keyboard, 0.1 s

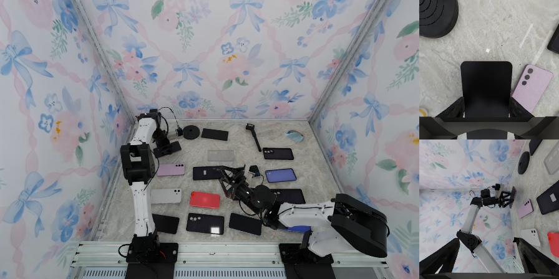R 50 673 361, -71 0 71, -1 100 -1, 91. L -223 818 601, 24 97 8, 39 -2 -92, 68. Camera 885, 0 78 63, 100 0 0

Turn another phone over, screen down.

R> a3 s1 e1 L> d13 r10 s2 i2 q6 l3 x41
